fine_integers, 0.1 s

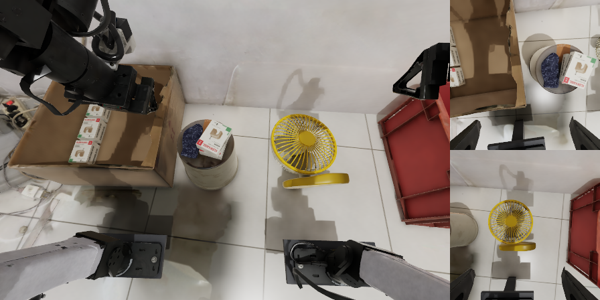R 271 -309 481, 48 -1 -88, -1 -100 1, 92. L 288 198 407, 30 -5 -95, -15 -99 1, 92. Camera 49 -1 724, 41 2 -91, 3 -100 -1
27127,-30940,48137,30353,-80,7712,9180,28769,19815,40689,30654,-2233,4814,9180

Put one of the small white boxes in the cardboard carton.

27127,-30940,48139,30353,-80,7713,9180,29417,16488,38823,30648,-2568,4200,9180
